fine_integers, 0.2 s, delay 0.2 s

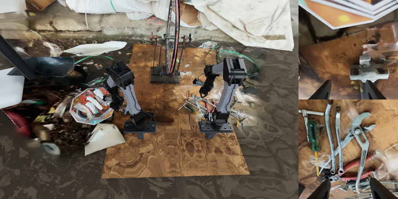R 299 -247 130, -1 0 -100, 77 -64 0, 63. L 193 423 87, -5 -4 -100, 94 -33 -4, 57. Camera -496 191 1057, 62 0 -78, 0 -100 0
29885,-24725,12996,-28418,-13333,97,6332,19348,42282,8735,25609,18164,-1057,5655

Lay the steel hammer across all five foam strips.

29879,-24710,12982,-28412,-13325,102,6300,20743,36859,9223,24595,19464,54,5708
